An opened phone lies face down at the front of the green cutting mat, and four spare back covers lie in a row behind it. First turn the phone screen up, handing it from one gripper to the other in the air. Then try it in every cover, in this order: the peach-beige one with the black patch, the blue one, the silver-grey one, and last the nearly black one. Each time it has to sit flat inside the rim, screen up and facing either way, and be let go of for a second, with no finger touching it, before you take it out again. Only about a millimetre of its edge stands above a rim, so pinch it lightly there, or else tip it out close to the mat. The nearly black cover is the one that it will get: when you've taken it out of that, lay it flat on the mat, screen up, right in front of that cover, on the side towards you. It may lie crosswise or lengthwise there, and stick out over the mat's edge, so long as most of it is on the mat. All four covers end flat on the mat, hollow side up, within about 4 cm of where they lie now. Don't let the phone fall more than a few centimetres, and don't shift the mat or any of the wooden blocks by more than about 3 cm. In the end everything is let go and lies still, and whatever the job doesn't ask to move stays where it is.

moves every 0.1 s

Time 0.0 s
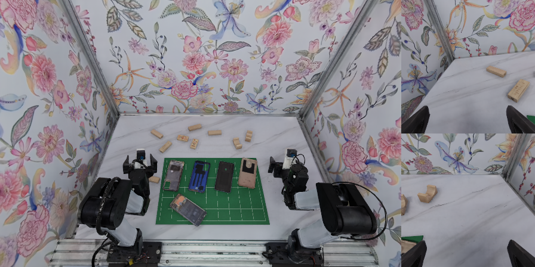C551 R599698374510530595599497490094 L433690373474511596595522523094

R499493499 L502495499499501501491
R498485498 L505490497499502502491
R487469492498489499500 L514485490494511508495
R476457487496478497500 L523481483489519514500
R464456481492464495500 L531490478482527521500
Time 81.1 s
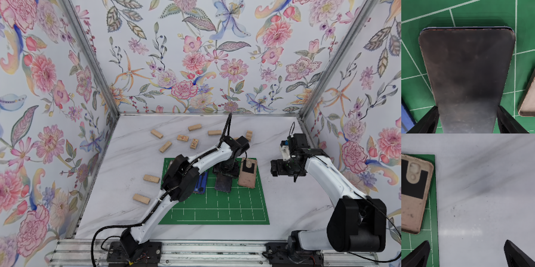C551 R593696355500595530600500500086 L532716360502600499597498477073

hold
L500500500500500501496
L499500501500499501494
L499500501500499501494
hold
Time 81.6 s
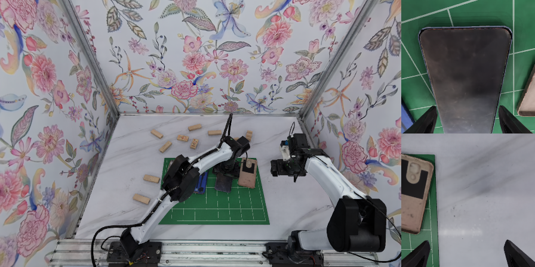C551 R593696355500595530600500500086 L532716360501600499597499477074

hold
hold
hold
hold
hold
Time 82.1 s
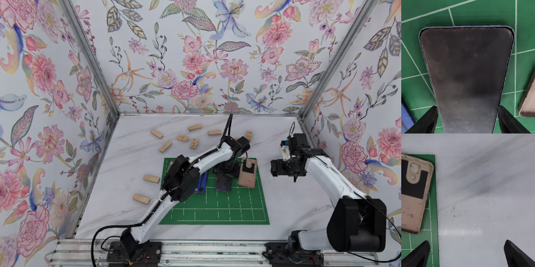C551 R593696355500595530600500500086 L532716360500600499597499477073

hold
hold
hold
hold
L500500500500499499500
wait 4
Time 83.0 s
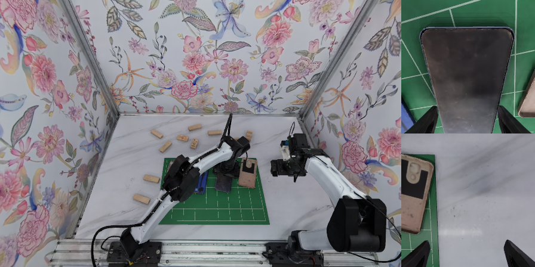C551 R593696355500595530600500500086 L532716360501600499597499478073

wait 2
L501497500
L501497500
L501497500
L500500500500500500500
L499503500499499501500
L498506500
L498508499498499501500
L498508499
L499507499
L499507498
L499507498
L499507498
L499507498
L499507499
L499507499
L499507499
L499507499
L499506499
L499506499499500502495
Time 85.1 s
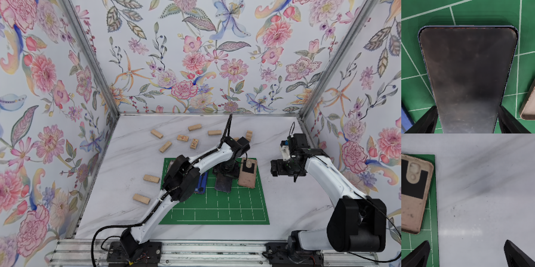C551 R593696355500595530600500500086 L532717360500600499598499478072

L498506499499500502495
L498506499499500502494
L499506499499500501494
L499506499499500501495
L499506499499500501507
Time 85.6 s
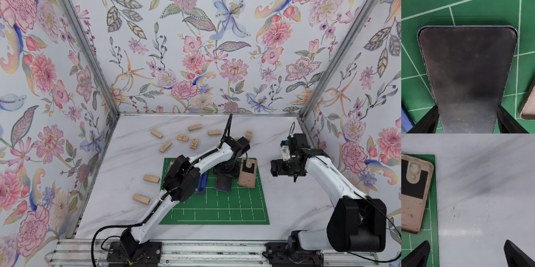C551 R593696355500595530600500500086 L532717360500600499598499478071

L498506499
L498506499
L498506499
L498506499
L498506499
L498506499
L498506499
L498506499
L500494500501500499500
L502482502503500497500
L503473503505500495500
L504464504506500494500
L505459504507500493500
L506453505508500492500
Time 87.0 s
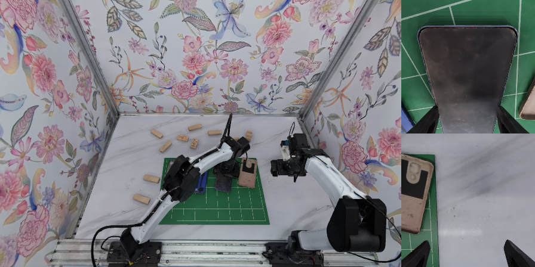C551 R593696355500595530600500500086 L532716360500600499598499479071

L507447502509504490500
L507441500510507490500
L508438492511517489500
L510438487512526489500
L509450474512540492500
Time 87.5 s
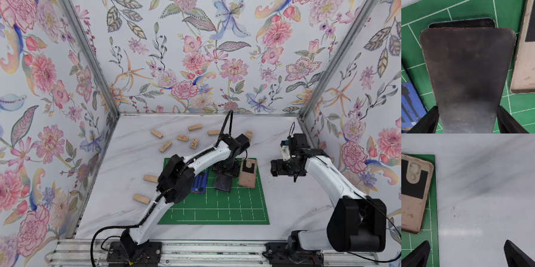C551 R593696355500595530600500500086 L531708357505600502594496466071

L511461466512550494500
L509471460512557495500
L508475461512561495500
L504476464512562494500
L503475467512562493500
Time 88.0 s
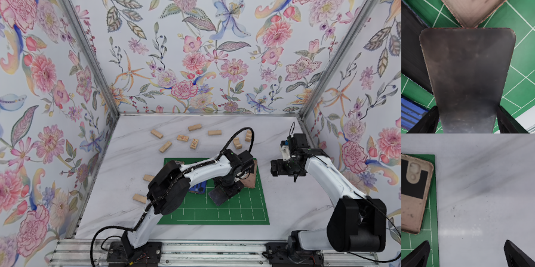C551 R593696355500595530600500500086 L530708339503600500558498419071

L502477471512558493500
L502478474511554493500
L502492482508542495500
L501505488505532498500
L502509497503520499500
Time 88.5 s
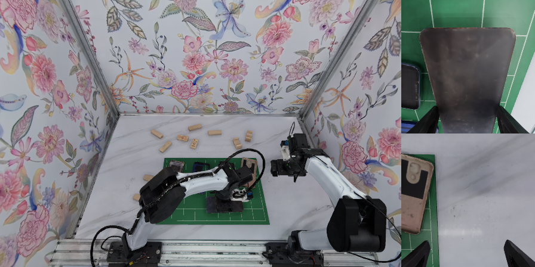C551 R593696355500595530600500500086 L526713326501600499502499400071

L503508501502513500500
L504507503502508500500
L503505502502505500500
L503499503503504499500
L503498503503504499500
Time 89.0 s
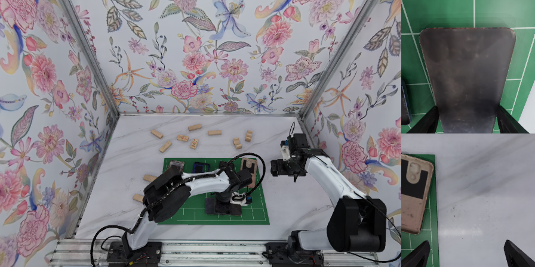C551 R593696355500595530600500500086 L525717326498600497496497400071

L503498503503504499500
L503498503503504499500
L503498502502504499500
L504498502502504499500
L504498502502504499500
L503498503503504499500
L503498503502503499500
L503498502
L503498501
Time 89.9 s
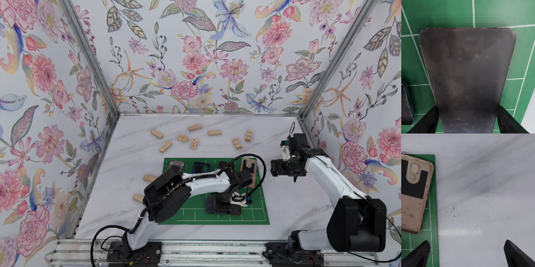C551 R593696355500595530600500500086 L525717326498600499493499400071

L503498501
L503498501
L503498501501500498517
L502498501500500499517
L501498500500499499510
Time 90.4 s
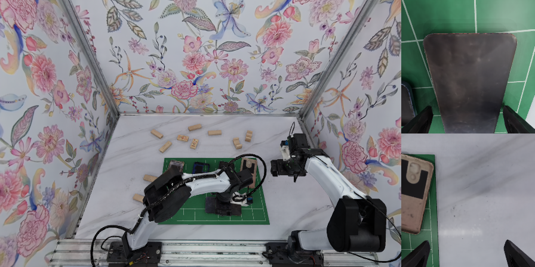C551 R593696355500595530600500500086 L526717327499600500492500400086

L499498499
L499498499
L499498499
L499498499
L499498499
L501490500501499498500
L503483501502499496500
L507468503502500495500
L512454505503500495500
L513449506503500495500
L510452505502500496500
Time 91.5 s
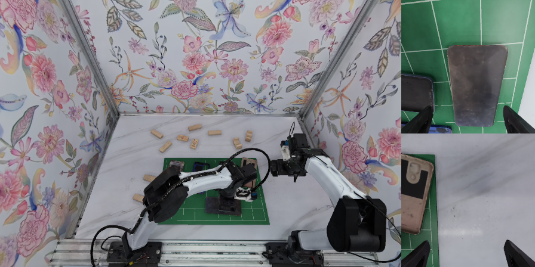C551 R593696355500595530600500500086 L530708329503600502492502400086

L501468500
L496481498
L495488497
L497490498
L499490499
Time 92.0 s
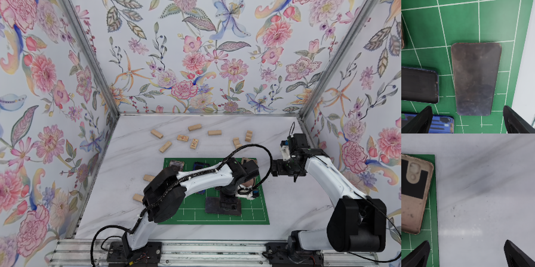C551 R593696355500595530600500500086 L530705329501600501492501400086

L500489500
L501490500501500497500
L501491500501500497500
L501494500
hold
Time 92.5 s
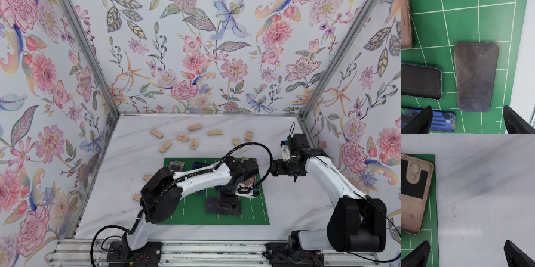C551 R593696355500595530600500500086 L530701329504600503492503400086

L500502500
L500503500
L500503500
L500503500
L500503500
L500503500
L500503500
L499503500
L499503500
L499503500
L500502500
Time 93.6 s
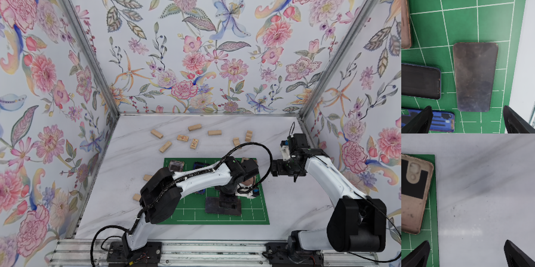C551 R593696355500595530600500500086 L530701328504600502492502400086

hold
hold
hold
hold
hold
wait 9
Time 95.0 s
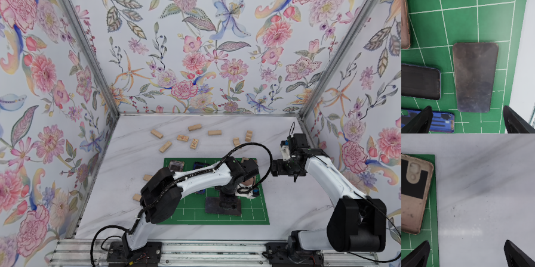C551 R593696355500595530600500500086 L530702328503600502492502400086

done
